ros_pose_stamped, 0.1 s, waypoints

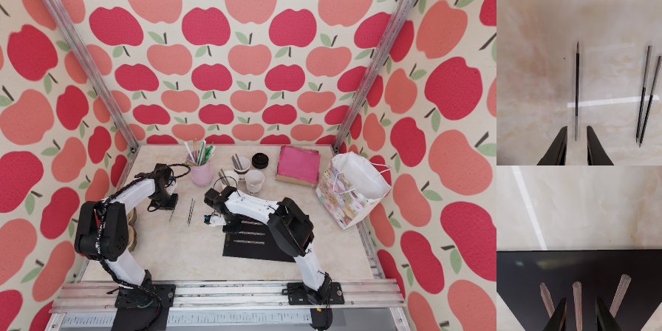R 234 -11 36, -1 -11 -99, 99 -12 0, 26. L 327 278 43, 10 -1 -99, -10 -99 0, 18. Camera -114 -48 890, 63 -2 -78, -1 -100 1
right_pose: {position: {x: 0.2336, y: -0.0111, z: 0.0360}, orientation: {x: 0.746, y: 0.663, z: -0.042, w: 0.036}}
right_gripper: {position: 0.0258}
left_pose: {position: {x: 0.3273, y: 0.2780, z: 0.0426}, orientation: {x: 0.997, y: -0.052, z: 0.051, w: 0.002}}
left_gripper: {position: 0.0183}

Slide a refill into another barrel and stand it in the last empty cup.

right_pose: {position: {x: 0.2282, y: -0.0242, z: 0.0447}, orientation: {x: 0.734, y: 0.673, z: -0.070, w: 0.062}}
right_gripper: {position: 0.0263}
left_pose: {position: {x: 0.3267, y: 0.2774, z: 0.0435}, orientation: {x: 0.997, y: -0.051, z: 0.051, w: -0.002}}
left_gripper: {position: 0.0192}
